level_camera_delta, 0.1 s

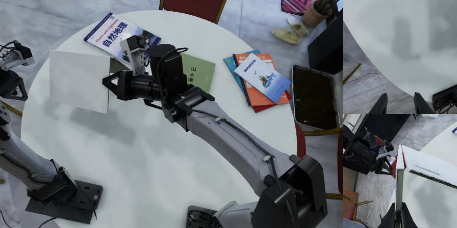R -92 487 300, -86 39 31, 50 69 52, 8. L -362 606 305, 24 97 -5, 87 -24 -43, 39. Camera 717, 13 90 41, 99 -15 0

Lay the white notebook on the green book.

R533499498512505466492 L500500500500500500501
